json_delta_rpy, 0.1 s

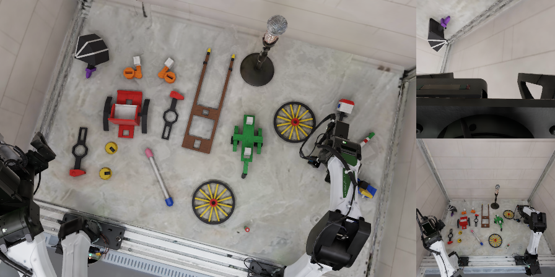R 353 -444 67, -20 -67 -71, -96 28 2, 42. L 217 465 267, 65 47 -60, -66 74 -14, 90. Camera 236 -15 1139, 13 3 -99, 24 -97 0

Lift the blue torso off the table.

{"right": {"position": {"x": -0.1, "y": -1.3, "z": -1.5}, "grip": 0.45}}
